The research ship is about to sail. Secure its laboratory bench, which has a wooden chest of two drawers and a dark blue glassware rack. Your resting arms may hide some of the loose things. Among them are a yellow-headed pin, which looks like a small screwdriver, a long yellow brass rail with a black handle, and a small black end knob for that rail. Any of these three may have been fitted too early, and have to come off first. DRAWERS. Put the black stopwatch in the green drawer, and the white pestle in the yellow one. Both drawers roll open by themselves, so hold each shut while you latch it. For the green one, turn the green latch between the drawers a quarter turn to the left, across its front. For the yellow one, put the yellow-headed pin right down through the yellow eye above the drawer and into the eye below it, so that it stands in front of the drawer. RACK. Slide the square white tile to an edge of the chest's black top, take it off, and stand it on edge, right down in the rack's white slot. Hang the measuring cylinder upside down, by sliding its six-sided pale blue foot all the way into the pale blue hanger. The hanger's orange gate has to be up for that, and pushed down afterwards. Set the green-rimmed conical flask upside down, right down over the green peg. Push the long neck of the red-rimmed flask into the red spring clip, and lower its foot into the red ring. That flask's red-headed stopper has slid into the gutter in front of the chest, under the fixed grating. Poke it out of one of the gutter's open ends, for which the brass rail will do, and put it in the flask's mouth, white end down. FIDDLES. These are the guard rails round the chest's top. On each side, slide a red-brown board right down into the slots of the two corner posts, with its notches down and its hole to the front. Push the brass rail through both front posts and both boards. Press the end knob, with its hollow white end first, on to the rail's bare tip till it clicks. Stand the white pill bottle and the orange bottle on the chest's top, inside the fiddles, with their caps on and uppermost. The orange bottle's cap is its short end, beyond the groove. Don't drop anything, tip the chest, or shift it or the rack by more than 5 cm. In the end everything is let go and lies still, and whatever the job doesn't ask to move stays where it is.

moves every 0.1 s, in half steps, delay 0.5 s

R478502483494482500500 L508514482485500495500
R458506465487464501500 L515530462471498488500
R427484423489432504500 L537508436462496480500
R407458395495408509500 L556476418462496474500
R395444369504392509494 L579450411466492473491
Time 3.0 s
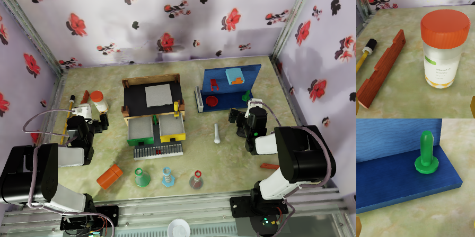C559 R569698379508546588599506488093 L400691371478536590597508521093

R385448354506380510494 L588444407466488473491
R385478343507378508494 L599456401463484476490
R388494335507378508500 L595468392460482481494
R393514336509380507495 L588472384465478488491
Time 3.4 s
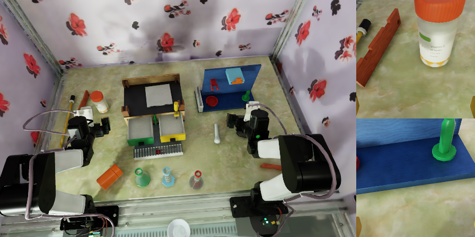C559 R564698373492550586600507505093 L404693366481549585598505519093

R400518337514384508500 L578470381470476495494
R405522346519388510500 L567468379478476500492
R412520358521394511500 L555464382484476504494
R417522369518398512500 L546468383491478510491
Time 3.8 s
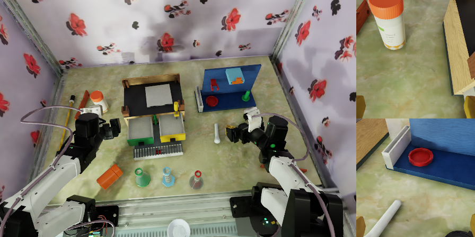C559 R551687353446542573581504558085 L427681353494562578599493513079

R419524375518400512495 L543472384497478514494
R428518387512412515495 L541468385507482517491
R435512401507424517500 L539464390517486515493
R448502422501440514500 L548464391530498510489
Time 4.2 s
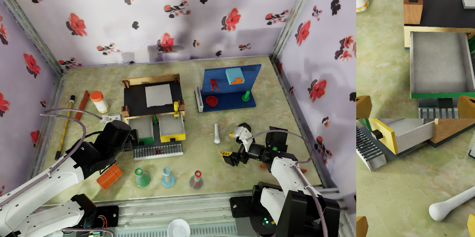C559 R539693335419542541546501589082 L446676337499571570599490511070

R455494436497454514500 L557466394540508504493
R471486458494472513500 L572490405550524496495
R478484472489482511500 L586510419556534489500
R487482488489492511500 L571534474549530489500
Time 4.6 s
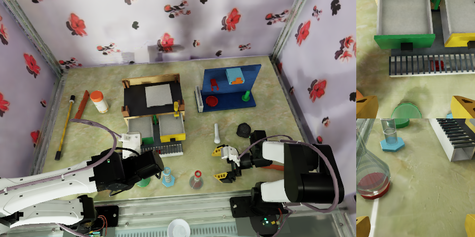C559 R527702316409541496496500600078 L463674316500575566600494507059

R489480494489498511500 L557554519542524492500
R492478497489500511500 L518542551530510499500
R491478495488502509500 L498524556522504506500
R491478495488502509500 L495500541518502508500
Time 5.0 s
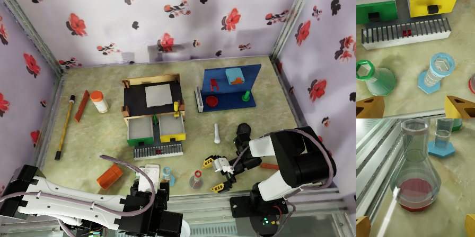C559 R521705305413540472469498595078 L480675293511564576599496489049

R492478497488502509500 L493490526517502506500
R494480496490502508500 L494482517516502507500
R497484497491502504500 L489482515516502507500
R500490494490500502500 L487484516516500507500
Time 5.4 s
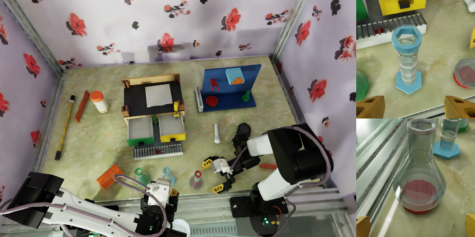C559 R521705305413540470467498594078 L485685294519556581598495481049

R500494496494500500500 L485484517516500507500
R500498496 L486486514514500508500
R500502496 L487490511509500507500
R501502497 L490492508507500506500
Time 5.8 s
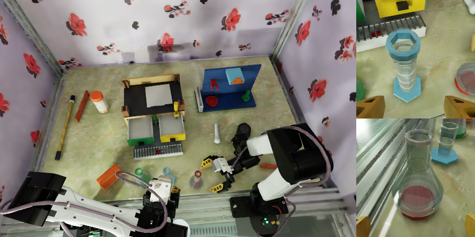C559 R520703305411536470467498594078 L486686296520555581598495480049

L489496504
L492498501
L496500500
hold
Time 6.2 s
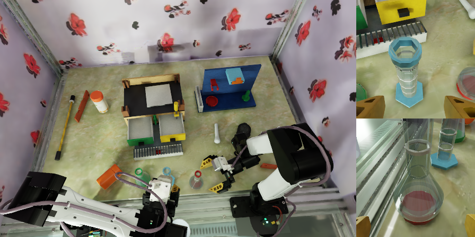C559 R520702305411534469467500595078 L485685297519551584598497479049

hold
hold
hold
hold
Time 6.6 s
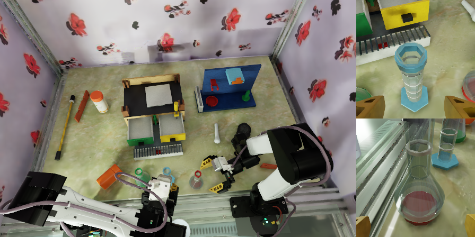C559 R520702305411534469467501594078 L484685298518550585598500479049

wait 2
R491506510502504499500
R481508523502508499500
R463508525505508502500
R452504525510508505500
R459498527511508506500
R462494524511508506500
R465494520511506506500
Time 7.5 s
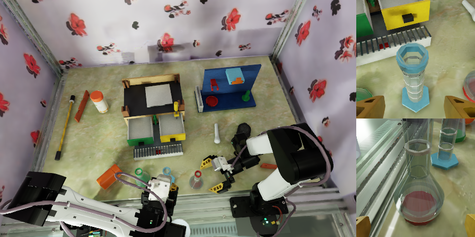C559 R519703305411534469468502595078 L484684298518550585598500479049

R467496509511504506500
R475496512513504506500
R481498516512504504500
R487500516512504502500
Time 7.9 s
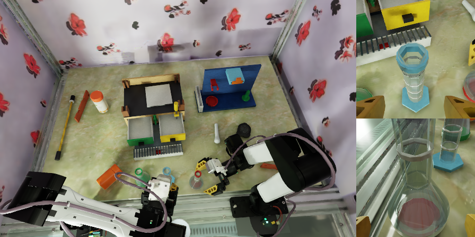C559 R515705304411535469468503595078 L484684298518550585598500479049

R490504508511502500500
R494508500508500499500
R496510500507500497500
R495508504508500499500
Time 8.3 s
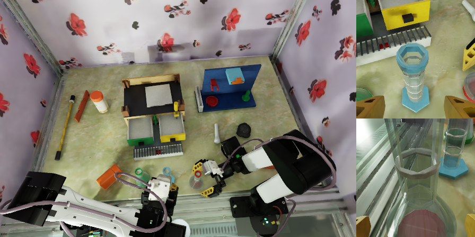C559 R511705302411533468468504595078 L484684298518550585598500479049

R497508508508502499500
R497506510508502499500
R497506510508502499500
R497506510508504499500
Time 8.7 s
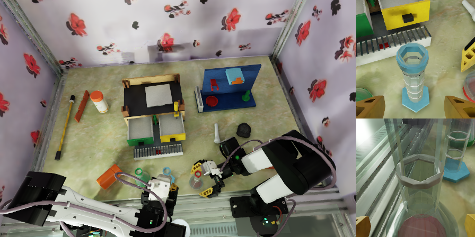C559 R511705301411533467467503594078 L484684298518550585598500479049

R497506510508504499500
R497504510508502499500
R495502510506502500500
R497500508
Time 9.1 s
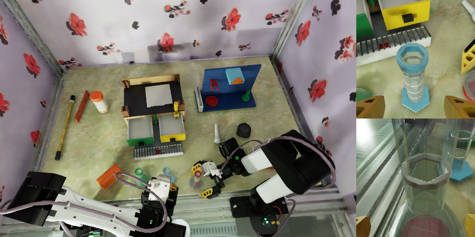C559 R511705301412533467466504594078 L484684298518550585598500479049

R498500505
hold
hold
hold
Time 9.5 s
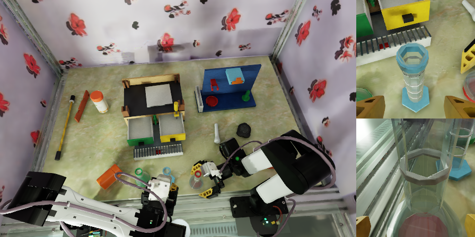C559 R511706301412534468467502594078 L484684298518550585598500479049

hold
R500500500500500500460
R500500500500500500460
R500498500500500500460
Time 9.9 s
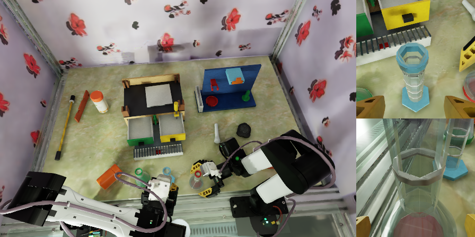C559 R510706302411535469467500595078 L484684298518550585598500479049

R499500498500500500460
R500500500500500500460
R500500500500500500460
hold
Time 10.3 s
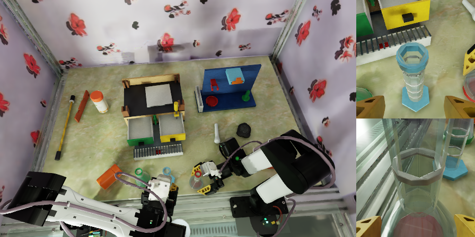C559 R510706302411535470467500595056 L484685298518550585598500479049

hold
hold
hold
R505494490492500497490
